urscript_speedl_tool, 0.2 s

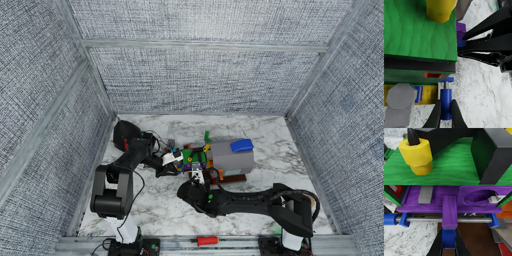R 36 799 365, -11 50 86, 99 -2 13, 14. L -55 793 378, 74 67 -9, 12 -26 -96, 14. Camera 900, 2 78 63, 100 -3 0

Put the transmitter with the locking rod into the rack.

speedl(in_tool([0.000, 0.000, 0.000, 0.00, 0.00, 0.00]), a=5) # right
rq_move(227) # right
speedl(in_tool([0.000, 0.001, 0.004, 0.08, 0.06, -0.06]), a=5) # left
rq_move(227) # left
